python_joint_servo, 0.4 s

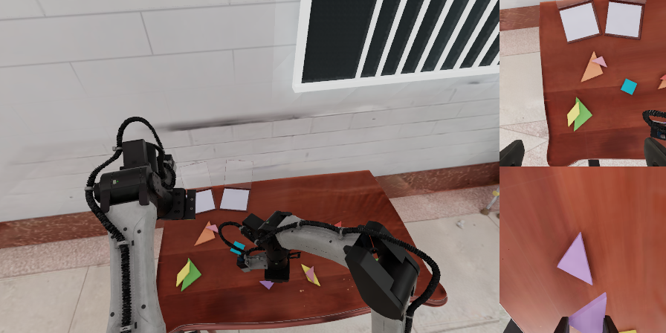R joints 49 109 75 -62 0 -35, 213 8 48, -6 -8 -100, 99 -11 -5, 25. L joints 13 77 97 -83 5 10, 277 277 308, 46 1 -89, 2 -100 0, 94. Camera -93 75 824, 70 1 -71, -1 -100 -2
right.servo_j([0.847, 1.899, 1.312, -1.080, 0.007, -0.618])
right.gripper.move(0.025)
left.servo_j([0.222, 1.343, 1.697, -1.450, 0.096, 0.180])
left.gripper.move(0.094)

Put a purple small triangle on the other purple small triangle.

right.servo_j([0.920, 1.872, 1.268, -0.965, 0.005, -0.750])
right.gripper.move(0.021)
